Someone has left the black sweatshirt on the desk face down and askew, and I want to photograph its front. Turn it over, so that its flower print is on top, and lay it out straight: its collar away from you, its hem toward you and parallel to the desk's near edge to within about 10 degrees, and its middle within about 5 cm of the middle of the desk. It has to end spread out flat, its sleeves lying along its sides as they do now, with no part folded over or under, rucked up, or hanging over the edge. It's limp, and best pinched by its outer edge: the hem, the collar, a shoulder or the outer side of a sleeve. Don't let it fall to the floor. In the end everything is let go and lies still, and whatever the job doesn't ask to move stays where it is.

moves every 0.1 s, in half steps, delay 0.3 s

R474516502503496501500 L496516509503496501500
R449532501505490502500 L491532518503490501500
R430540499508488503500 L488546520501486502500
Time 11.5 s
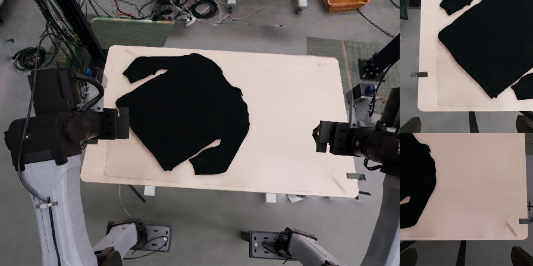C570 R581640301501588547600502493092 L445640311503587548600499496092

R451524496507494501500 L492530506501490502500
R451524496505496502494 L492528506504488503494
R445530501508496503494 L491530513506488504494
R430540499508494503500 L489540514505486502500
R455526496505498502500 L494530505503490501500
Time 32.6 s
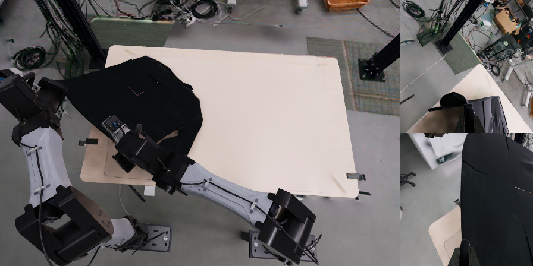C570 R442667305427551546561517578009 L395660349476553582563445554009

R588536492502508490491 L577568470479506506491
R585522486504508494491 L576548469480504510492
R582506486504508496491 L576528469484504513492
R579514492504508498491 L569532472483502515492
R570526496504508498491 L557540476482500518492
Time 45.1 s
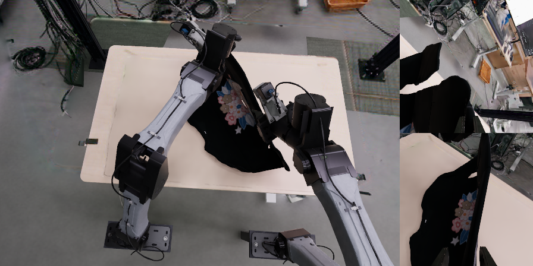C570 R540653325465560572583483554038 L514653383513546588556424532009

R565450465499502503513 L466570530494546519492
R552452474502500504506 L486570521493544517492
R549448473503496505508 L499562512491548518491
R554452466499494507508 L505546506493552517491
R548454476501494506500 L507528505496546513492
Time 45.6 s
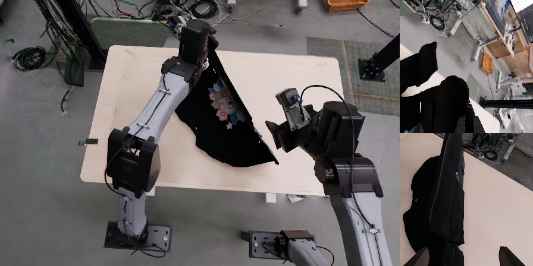C570 R553649317471563572587486548069 L504659390523548584564427524009

R546454477502490508508 L510504502502546513491
R554458473497490508508 L514504493502550513491
R551466481499492507500 L516502492503544510491
R553466485503490505508 L518502482503546510491
R562468480501488506508 L518502473503548510491
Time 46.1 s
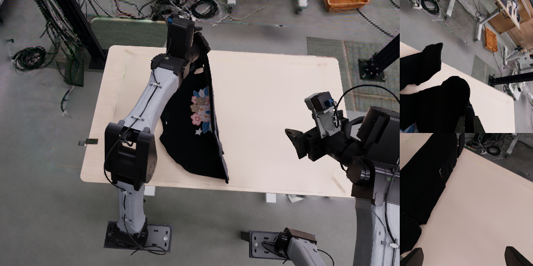C570 R565643309467565568588495547082 L503666390538555574574434511009

R556472487502490504500 L516500474502544508491
R532476502510488497500 L517496462504548509491
R512482505511490495500 L519494448505554511491
R506484504507494496500 L531486433507554514491
R508488503 L541476421511552517491
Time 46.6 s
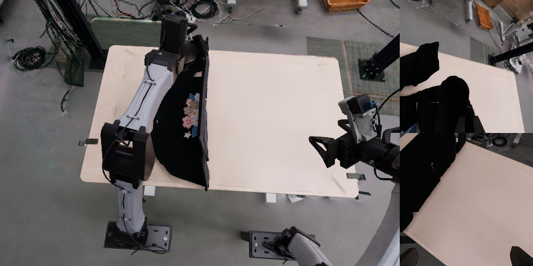C570 R576639304461567563587505548091 L505666386551558563579439492009

R508492503 L538470434511542512491
R509494504 L556462443512532510491
R506496504 L576460451512524505491
R505498502 L589450455511520504491
L570446465513514503491
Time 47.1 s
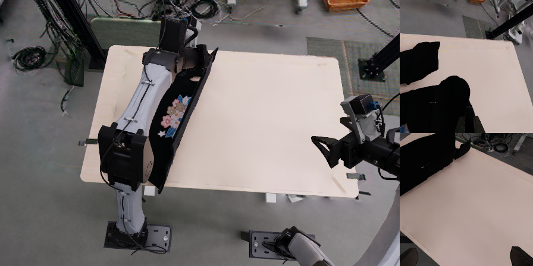C570 R577637304460565564586502552091 L509667376560563549580446473009

L565440474514510502491
L566442480514506502491
L577440479513506503491
L565452483509504500491
L566472485505502502491
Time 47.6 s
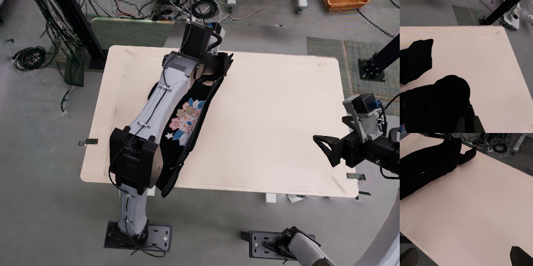C570 R577637304460565565586501552091 L523666369562565544578449464009

L568494484503500505491
L580502480502502508491
L566502485504502507491
L562512485505500511491
L557526485509498513491
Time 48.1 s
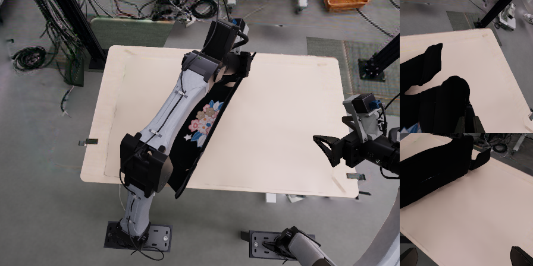C570 R577637304460565564586501552091 L537657364562564546578454458009

L566538480510500515491
L555534484506500513491
L546550486505500515491
L545558491508498516491
L549564486512498519491
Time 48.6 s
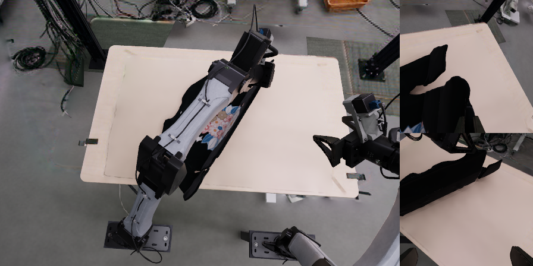C570 R577637304460565564586501552091 L553660357559566547580462453009

L541564484509500518491
L536580482505500520491
L533590486506500521491
L537600484508500525491
L528588484507500523491
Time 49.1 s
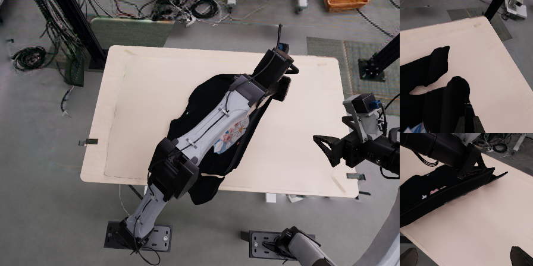C570 R577637304460565564586501551091 L563668353554567550582471451009

L527588482507502523491
L525590483509504522491
L529598478509504522491
L521592480506504521492
L521594476506508521492
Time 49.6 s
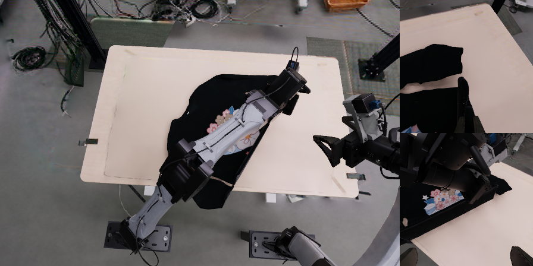C570 R577637304460565564586501551091 L571680349549569554584480449009

L524594477506510521492
L527600473507512523492
L521590476505512520492
L519594462506520521492
L513610446509530527491
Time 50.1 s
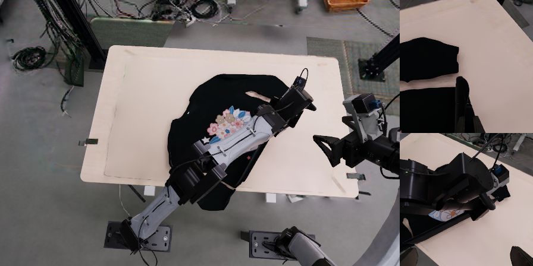C570 R577637304460565564586501551091 L577692345546569556583488446009

L508616440508532529491
L493622423506542535491
L476630412504550538492
L471606434502540535492
L472550445506542521492
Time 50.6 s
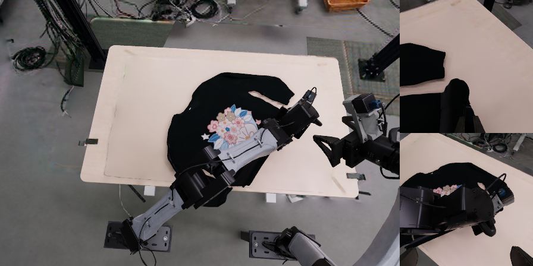C570 R577637304460565564586501551091 L585697338552564557577494436009

L481510440511548508492
L466504423509556509492
L463492418509562504492
L478484439505550502492
L474484439505550502492
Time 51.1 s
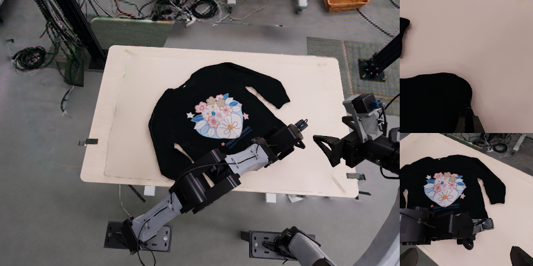C570 R577637304460565564586501551091 L578718324552572546560508420009

L463486436506552499492
L462488443504546500492
L454488445504548498492
L450488445504548498492
L444488443502548499492
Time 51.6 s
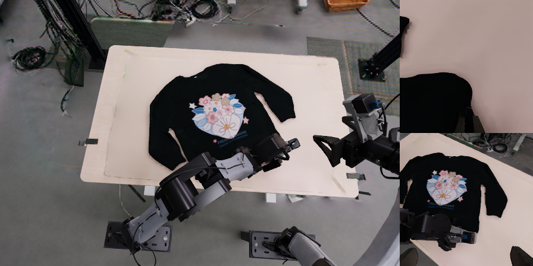C570 R577637304460565564586501551091 L570719311561572533535512407009

L452488448501542497492
L462488456503538496492
L468488463503532496492
L475488468503528496492
L478488473500526496492
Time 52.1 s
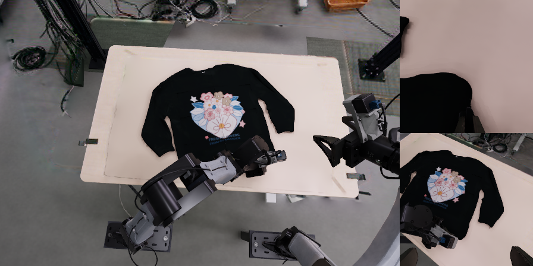C570 R577637304460565564586501551091 L559719303566572519515512402009

L481488476500522496492
L482488478500520496492
L484488477500518496492
L485488479500518496492
L486488480500518496492
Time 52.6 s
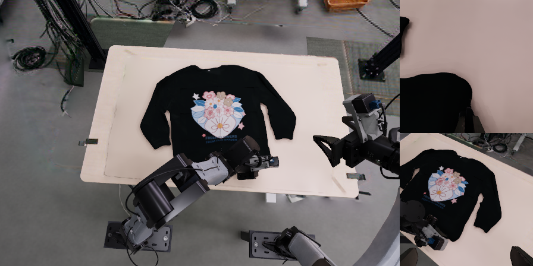C570 R577637304460565564586501551091 L554719299568572512504513401009

L489488483501516497492
L493486486501512497492
L496486488501510497492
L496486488500510496492
L496488488500510496492
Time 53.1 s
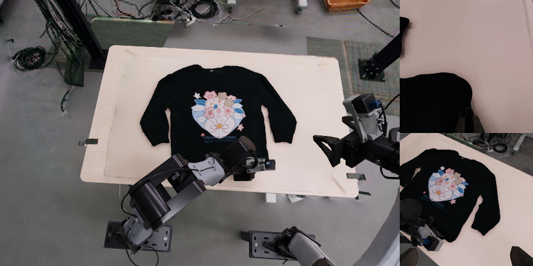C570 R577637304460565564586501551091 L552719297569572509499513401009

L496488488500510496492
L499488494501508497492
L500492496499506498492
L501496497
L502496499
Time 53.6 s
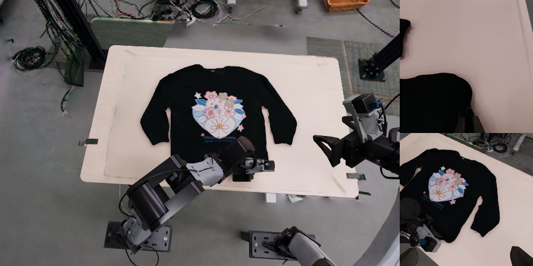C570 R577637304460565564586501551091 L551718296570571507497513401009

hold
hold
hold
hold
hold
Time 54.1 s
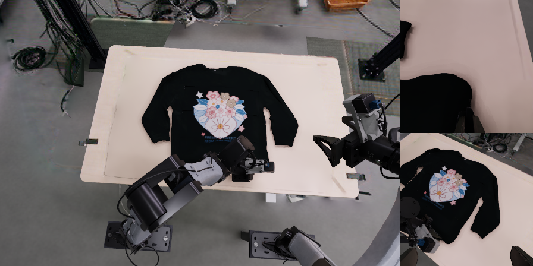C570 R577637304460565564586501551091 L551717296570571505494512401009

hold
hold
hold
L502498504502498499524
L502498504502498499524
L502500504500498500517
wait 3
L501474502500498500514
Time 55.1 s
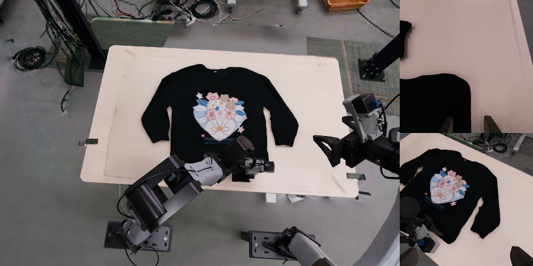C570 R577637304460565564586501551091 L551717296570571505494512401031

L502450499500498500514
L494404496503498496525
L487372497506498495519
L462366492506500495528
L445376492506498495520
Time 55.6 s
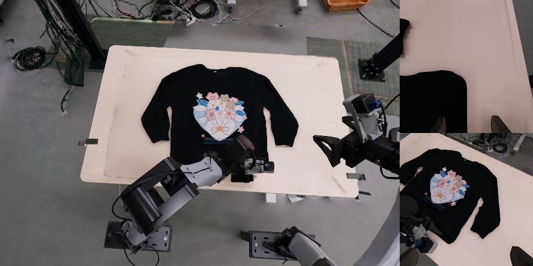C570 R577637304460565564586501551091 L549714294569573503494510401050

L422394488504500496518
L412408481503502496510
L440450483501504497505
L474488488502506499500
L490522489496506504500
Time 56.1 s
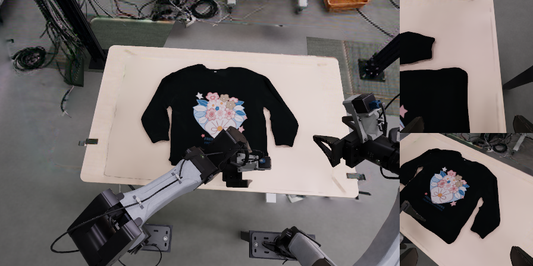C570 R577637304460565564586501551091 L540689292570572506497512401087

L491532491495504507500
L491532491494504505500
L492530493494502505500
L495526494494502505500
L498518496496502504500
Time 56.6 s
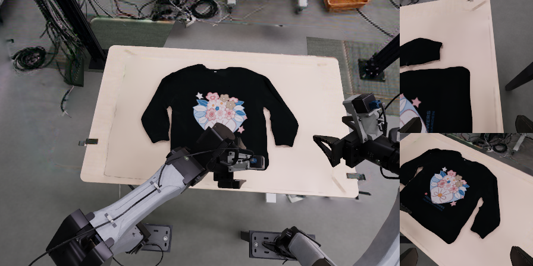C570 R577637304460565564586501551091 L533679291572568508497516401091

L499516498
L497510499
L498504501
hold
hold
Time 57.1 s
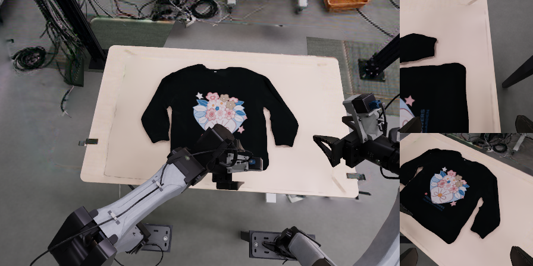C570 R577637304460565564586501551091 L533682290571570506495513401091

hold
hold
hold
hold
hold
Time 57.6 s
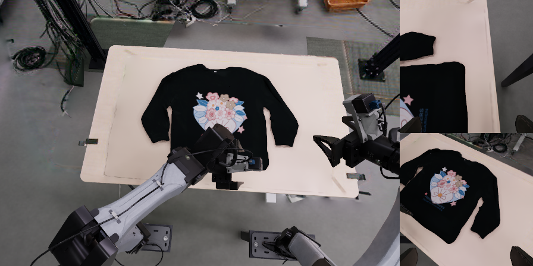C570 R577637304460565564586501551091 L532682290570571505495513401091

hold
hold
hold
hold
hold
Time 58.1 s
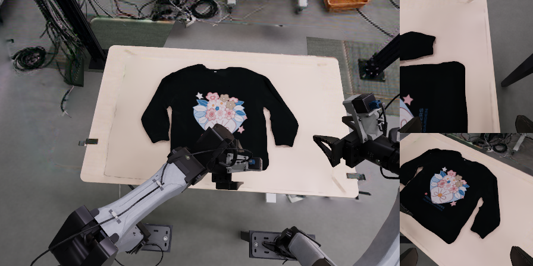C570 R577637304460565564586501551091 L532682290570571505495513401091

hold
hold
hold
hold
hold
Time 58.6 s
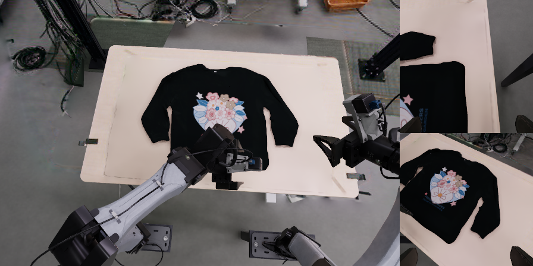C570 R577637304460565564586501551091 L532682290570571505495513401091

done
